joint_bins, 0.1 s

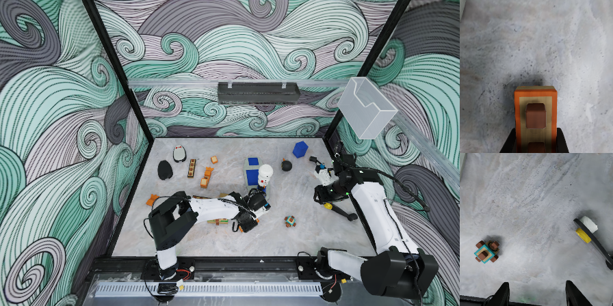R joints -5 69 64 -73 -3 -15, 227 -315 168, 24 4 -97, 17 -99 0, 48. L joints -61 103 64 -37 0 0, 172 -20 29, 12 -22 -97, -87 -49 1, 31. Camera -138 68 869, 66 -1 -75, 0 -100 0

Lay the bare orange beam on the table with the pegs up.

128 128 128 128 128 128 124 128 130 129 128 128 128 0
